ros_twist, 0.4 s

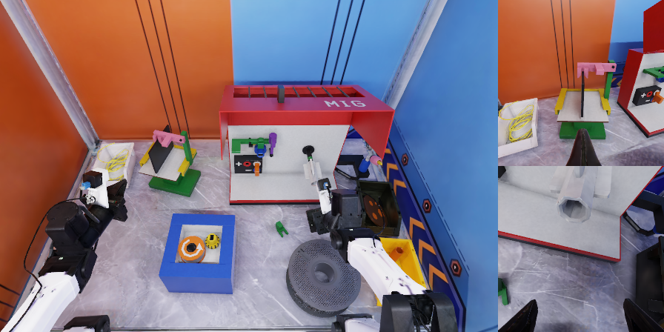R 343 -295 115, 75 0 -67, 18 -96 20, 84. L 338 268 257, 96 -26 -8, -26 -97 -1, 0. Camera -127 -58 873, 65 -1 -76, -1 -100 0

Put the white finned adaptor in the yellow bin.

right_twist: {linear: {x: 0.009, y: 0.009, z: 0.002}, angular: {x: -0.01, y: -0.41, z: -0.02}}
right_gripper: {position: 0.083}
left_twist: {linear: {x: 0.000, y: 0.000, z: 0.000}, angular: {x: 0.00, y: 0.00, z: 0.00}}
left_gripper: {position: 0.000}
